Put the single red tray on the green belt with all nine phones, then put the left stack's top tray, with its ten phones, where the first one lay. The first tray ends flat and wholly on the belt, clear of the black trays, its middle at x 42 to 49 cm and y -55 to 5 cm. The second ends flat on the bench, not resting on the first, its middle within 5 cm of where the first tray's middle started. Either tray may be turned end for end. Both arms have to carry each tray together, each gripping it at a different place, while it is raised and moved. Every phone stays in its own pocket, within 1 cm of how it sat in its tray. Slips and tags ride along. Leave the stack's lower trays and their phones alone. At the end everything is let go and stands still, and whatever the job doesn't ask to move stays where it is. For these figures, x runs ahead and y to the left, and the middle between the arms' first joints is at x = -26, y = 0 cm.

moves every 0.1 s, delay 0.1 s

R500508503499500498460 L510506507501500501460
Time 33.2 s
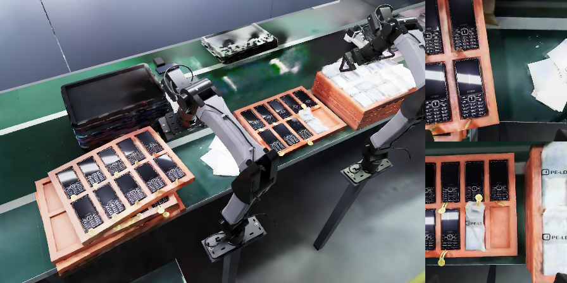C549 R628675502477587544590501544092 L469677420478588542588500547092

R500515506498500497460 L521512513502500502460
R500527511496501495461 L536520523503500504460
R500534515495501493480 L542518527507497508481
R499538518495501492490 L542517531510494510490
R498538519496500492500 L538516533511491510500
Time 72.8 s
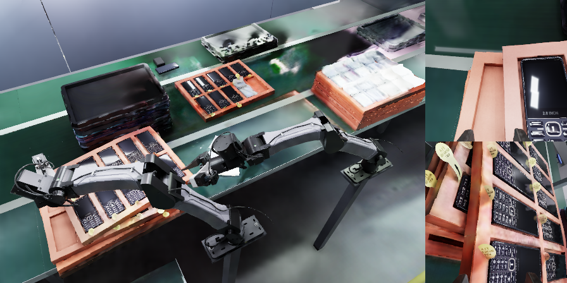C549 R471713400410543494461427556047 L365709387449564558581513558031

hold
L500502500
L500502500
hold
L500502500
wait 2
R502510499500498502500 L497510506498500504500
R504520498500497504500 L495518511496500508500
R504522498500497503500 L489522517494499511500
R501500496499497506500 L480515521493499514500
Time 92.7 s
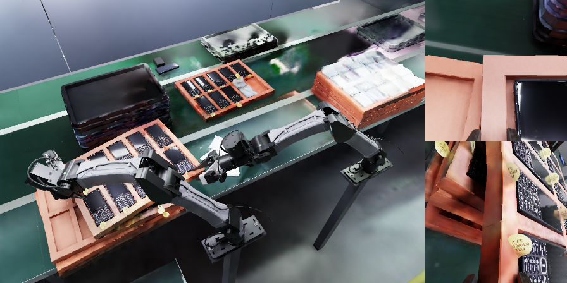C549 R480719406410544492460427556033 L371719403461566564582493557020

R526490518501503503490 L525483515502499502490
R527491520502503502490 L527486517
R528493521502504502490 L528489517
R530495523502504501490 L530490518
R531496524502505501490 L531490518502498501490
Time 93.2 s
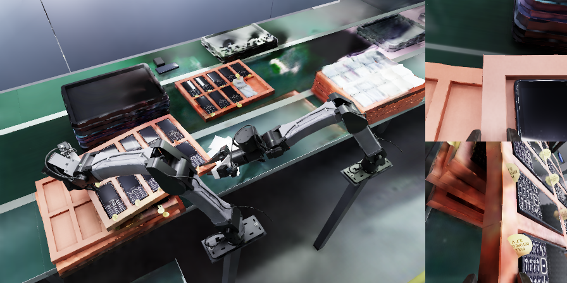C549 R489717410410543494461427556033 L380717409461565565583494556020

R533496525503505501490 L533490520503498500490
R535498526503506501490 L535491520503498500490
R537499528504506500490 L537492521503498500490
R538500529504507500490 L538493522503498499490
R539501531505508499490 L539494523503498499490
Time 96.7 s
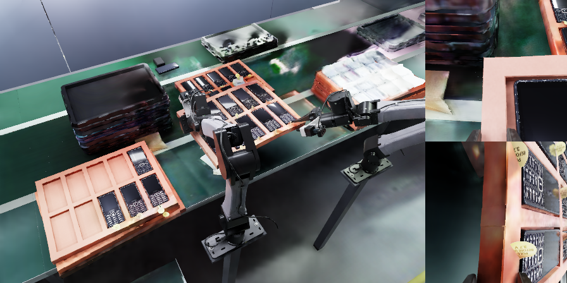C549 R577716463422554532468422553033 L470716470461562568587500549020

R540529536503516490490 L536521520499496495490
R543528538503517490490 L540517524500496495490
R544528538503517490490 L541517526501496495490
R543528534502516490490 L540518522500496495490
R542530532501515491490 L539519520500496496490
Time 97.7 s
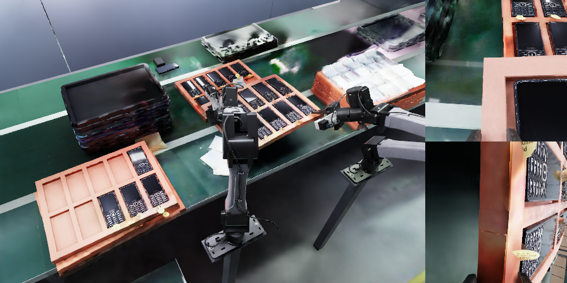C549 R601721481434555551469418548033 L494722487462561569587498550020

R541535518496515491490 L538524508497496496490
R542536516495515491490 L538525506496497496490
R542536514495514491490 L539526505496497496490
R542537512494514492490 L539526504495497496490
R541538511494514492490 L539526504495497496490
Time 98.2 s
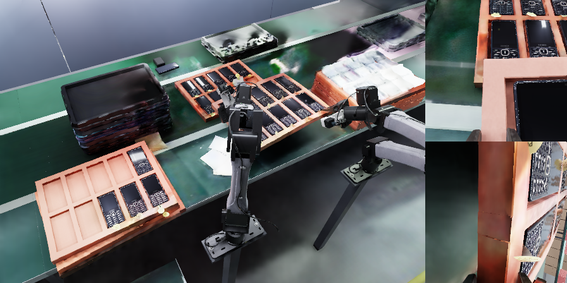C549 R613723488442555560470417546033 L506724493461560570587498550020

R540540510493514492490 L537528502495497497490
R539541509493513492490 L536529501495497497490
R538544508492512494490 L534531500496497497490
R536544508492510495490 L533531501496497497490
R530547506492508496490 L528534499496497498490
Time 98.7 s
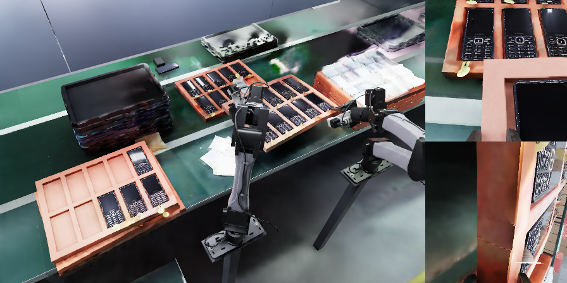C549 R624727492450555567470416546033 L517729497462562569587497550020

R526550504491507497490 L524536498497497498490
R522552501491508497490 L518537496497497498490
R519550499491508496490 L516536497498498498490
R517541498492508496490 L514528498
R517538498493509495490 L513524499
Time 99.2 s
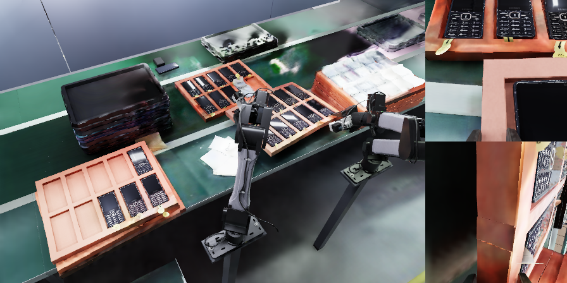C549 R629738495449557564469418549032 L521740498461564566586500551020

R516537497493509495490 L512523498
R516539495491509495490 L512525497
R516538492490509495490 L512524495
R516538490490509495490 L512524494
R516539489489509495490 L512525493
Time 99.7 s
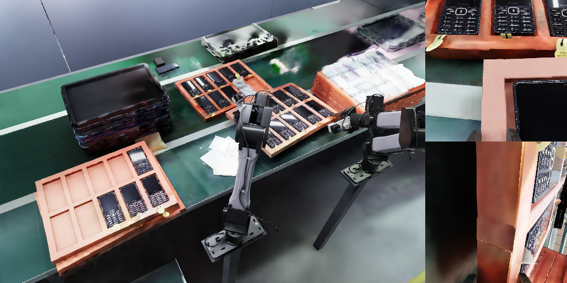C549 R629740497449556566469417547032 L522742499460563567585499552020

R516541488489509495490 L512526493
R516541487488509495490 L512527492
R516540487489509495490 L512527491
R516538486489509495490 L512524491
R516536486489509495490 L511522491
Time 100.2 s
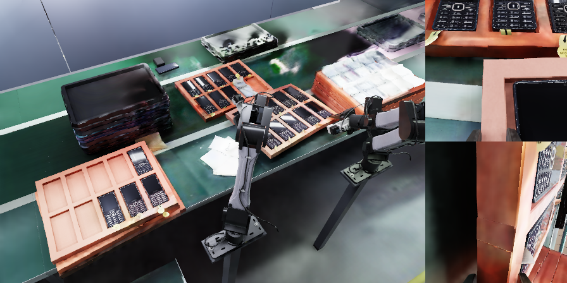C549 R629742497449556566469417546032 L522744500460563567585499552020

R516534485488509495490 L512521490
R516533485488509495490 L511520490
R516533484488509495490 L511521490
R515534484488509495490 L511521490
R514531485488508495490 L511519491
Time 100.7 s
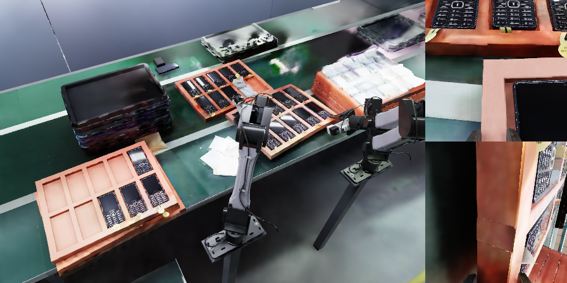C549 R629744497450556566469417547032 L522746499460563567585499552020

R513525489490508495490 L509513494
R512522489489507495490 L508512494
R510522489490507495490 L507513494498500497490
R509520489490506496490 L507512495498500497490
R509520489490506496490 L506512495498500497490
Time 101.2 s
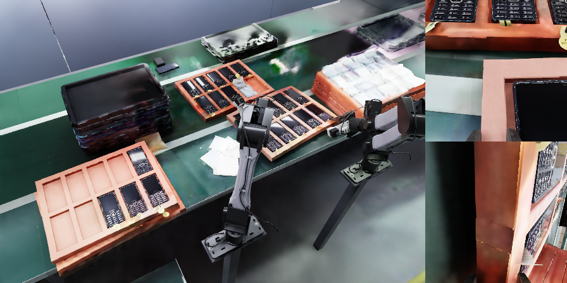C549 R630746496451556566469418548032 L523746499459562568585499552020

R509518490490506497490 L506512495497500497490
R508516491491505497490 L505512496497500497490
R507514492492504498490 L504511496497500497490
R505512492493503498490 L503511496497500497490
R503510493494502499490 L502510496497500497490
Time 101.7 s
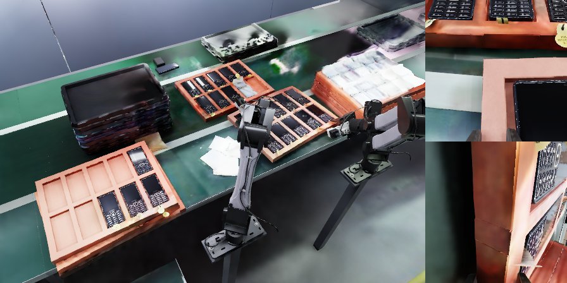C549 R632747496454559566469419550032 L524747498459561568585499552020

R502507494496502499490 L501510497497500497490
R500505495497501500490 L500509497497500498490
R499503497 L498508497497500498490
R499503497 L498508497497500498490
R499502498 L498508497497500498490
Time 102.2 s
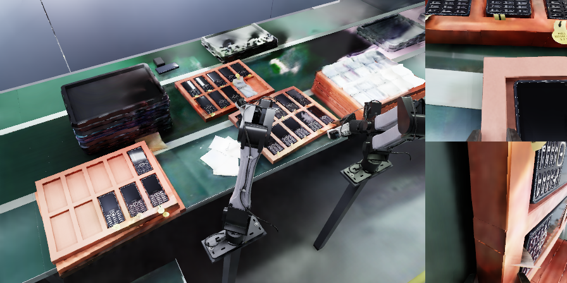C549 R633749495456562565469422554031 L525747498460561568585498552020

R499501498 L498507497497500499490
R499501498 L498508497497500499490
R499501498 L498508497497500499490
R498501498 L498508497497500499490
R499501498 L498507497497500499490
R499502498 L498508497497500499490
R499502498 L498508497497500499490
R499501498 L498507497497500499490
L498508497497500499490
L498507497497500499490
R498502498 L498507497497500499490
R498502498498500501517 L498508497497500499514
R499501498499500501517 L497508497497500499512
R500500499499500500515 L498508497497500499510
R500502498 L499510497496501499500
R499502498 L498510497496502500500
R500502498 L498510497495502500500
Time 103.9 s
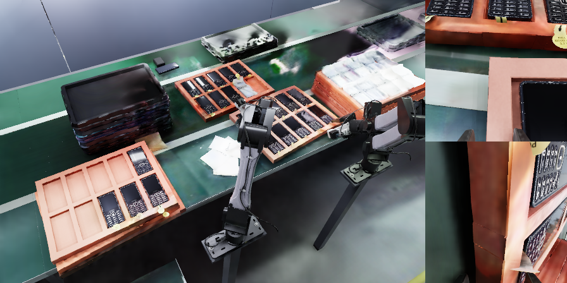C549 R633749495456561566469421553046 L525747498460561568584495554030

R500501499495500499500 L498509497495502501500
R499498499493500497500 L498508497495502501500
R500495499488500494500 L498504499495502501500
R500492497484500492500 L498500502495502501500
R501486496483500492500 L498492505495502501500
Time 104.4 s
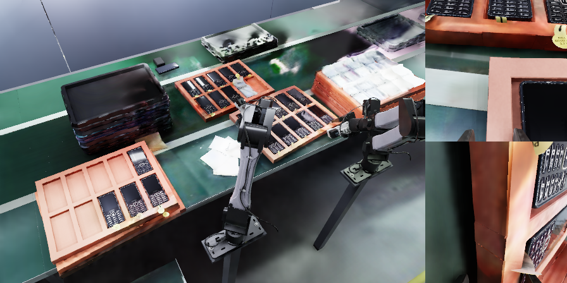C549 R633749495460568561465427559046 L525747498460561568584495554030

R500478497485500493500 L498485509495502501500
R498466501490499495500 L495475510496501502500
R495455506496499498500 L491466509497499504500
R492443513502498502500 L486456501498498505500
R489432521508499505500 L482447494499497506500
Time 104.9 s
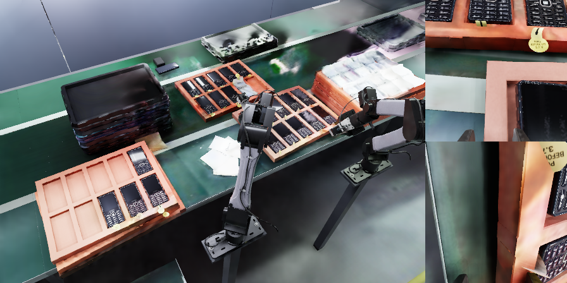C549 R636746487473588538456453577047 L529742501466566567586494550030

R487428526511499507500 L480439490500497506500
R485428527513498508500 L477433486500496507500
R485435525513498508500 L465442481498493510500
R485439525513498509500 L450455478495489513500
R485449525514499509500 L445474478493487515500
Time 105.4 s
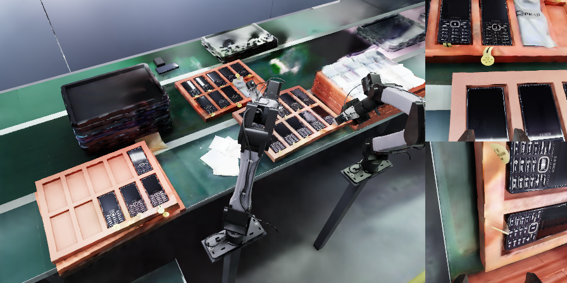C549 R637733488475590536455456578047 L538725502479564574590482540030

R485456526515499509500 L445485481492487516500
R485463526516499509500 L445489483493486516500
R485463528517498509500 L445488484494486516500
R485462531518498509500 L445486485494486515500
R485462531518498509500 L445486486495486515500
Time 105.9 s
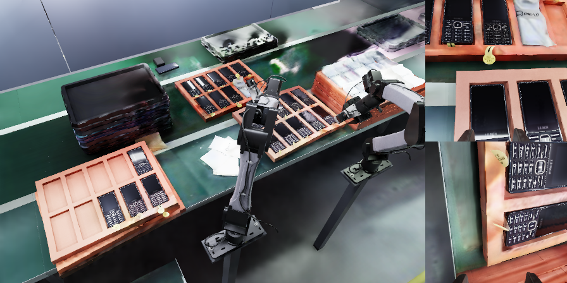C549 R637730487475591534456458579047 L538724500479566573590484541030

R485464530517498509500 L449486487496487515500
R486472523514498509500 L456488488496488514500
R488481518510498507500 L468493489496491514500
R491488514507498505500 L479499490496493512500
R494492511506499503500 L484503491497494510500
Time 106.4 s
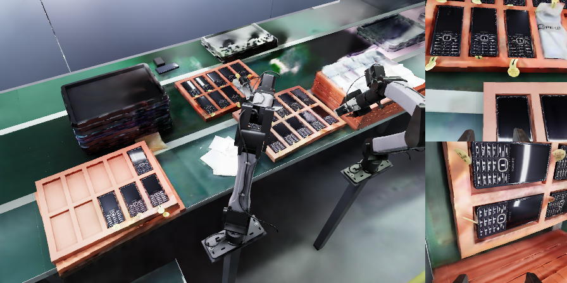C549 R634722493470585543458447574047 L528720499470566569588491547030

R497495508504499502500 L488502494499495507500
R499499504 L491501497500496505500
L495502498500498503500
R502502500 L498503498
R502503499 L500503499
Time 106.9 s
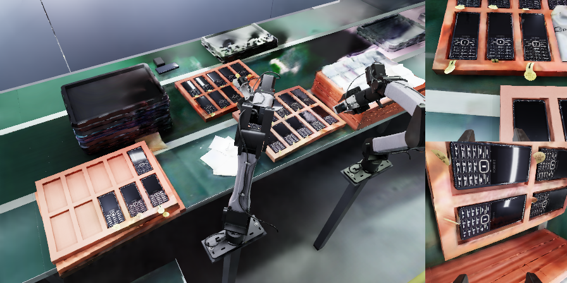C549 R632721495467582547459443571047 L525719498463564567586496551030

R502503499 L501504499
R502503499 L501504499
R502503498 L501504499
R501503498 L501504499
R501503498 L501503500
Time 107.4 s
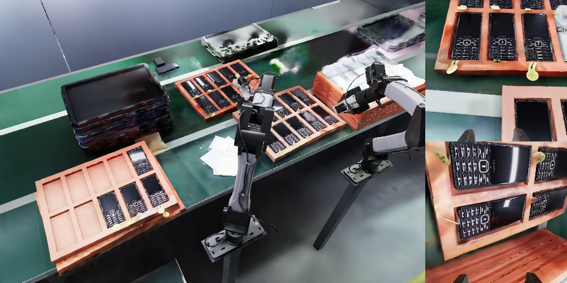C549 R632721495467582547459443571047 L525720497462564567586497551030

R501502498
R501502498
R501502498 L502500501
R501502498 L502500501
R501502498
R501502498
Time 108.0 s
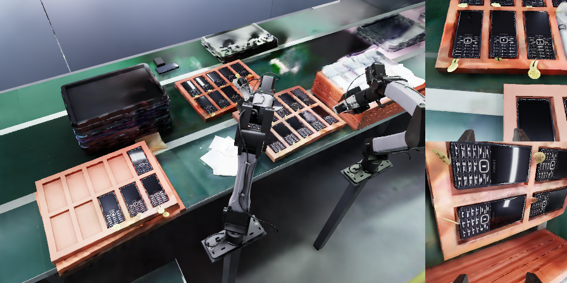C549 R632721495467582547458443571047 L525720497462564567586498551030

R500502498
R501502498 L501499501
R501502498
R500502498
R500502499 L501499502
R500502499 L501499501
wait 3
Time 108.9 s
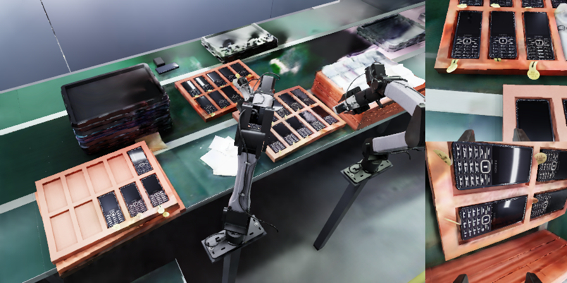C549 R632721495467582546458443571047 L525720497462564567586497551030

hold
hold
hold
hold
hold
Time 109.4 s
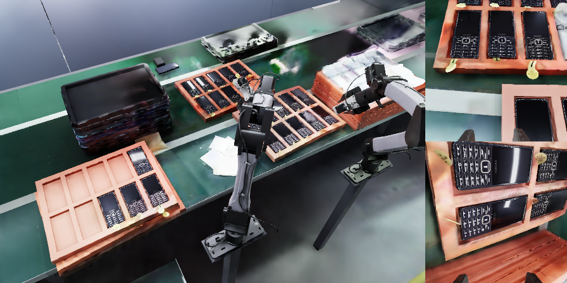C549 R632721495467582546458443571047 L525720497463564567586497551030

done
